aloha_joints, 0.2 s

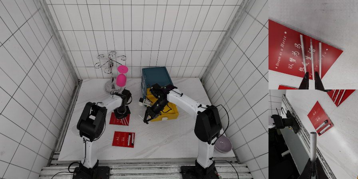R joints 32 113 97 -75 -45 -8, 251 -5 170, -39 59 -71, 49 -52 -70, 9. L joints -24 115 80 -52 1 -45, 346 140 37, 4 -4 -100, 33 -94 5, 9. Camera -125 73 906, 64 -1 -77, -1 -100 1
[-0.427, 2.007, 1.402, -0.905, 0.015, -0.781, 0.10, 0.558, 1.968, 1.693, -1.308, -0.786, -0.143, 0.10]

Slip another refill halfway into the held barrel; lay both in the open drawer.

[-0.418, 2.020, 1.383, -0.917, -0.002, -0.794, 0.09, 0.558, 1.968, 1.693, -1.308, -0.786, -0.143, 0.00]
